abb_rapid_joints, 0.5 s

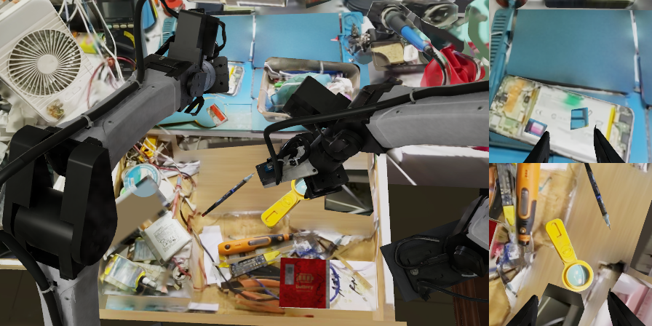R joints 34 91 42 -27 -15 -55, 214 -109 2, 6 35 -93, 100 2 7, 65. L joints -37 131 98 -23 -11 -15, 475 -5 34, 57 -18 -80, -31 -95 0, 41. Camera -3 5 700, 37 -3 -93, -30 -95 -9
T_ROB_R: MoveAbsJ [34.3,91.0,42.1,-26.6,-14.5,-55.0], vmax, fine, tool0;
T_ROB_R: g_MoveTo 64.6;
T_ROB_L: MoveAbsJ [-36.8,131.3,98.4,-22.6,-10.6,-15.4], vmax, fine, tool0;
T_ROB_L: g_MoveTo 40.7;

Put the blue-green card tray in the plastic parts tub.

T_ROB_R: MoveAbsJ [39.8,114.6,48.6,-15.8,-18.1,-72.9], vmax, fine, tool0;
T_ROB_R: g_MoveTo 63.6;
T_ROB_L: MoveAbsJ [-37.1,134.0,103.5,-22.8,-10.9,-15.5], vmax, fine, tool0;
T_ROB_L: g_MoveTo 40.5;
